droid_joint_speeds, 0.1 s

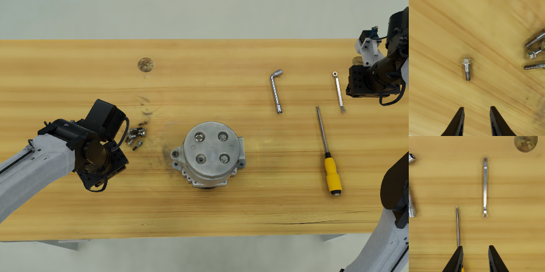R joints -15 123 113 -65 -4 -13, 467 -421 129, 27 1 -96, -2 -100 -2, 31. L joints -25 102 68 -50 -4 -59, 307 178 52, 11 2 -99, 55 -83 4, 32. Camera 59 -40 795, 41 -1 -91, -3 -100 0

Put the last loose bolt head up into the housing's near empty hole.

[0.02, 0.02, 0.03, -0.01, 0.01, 0.02, 0.66, -0.01, 0.02, 0.04, -0.04, -0.01, -0.03, 0.66]
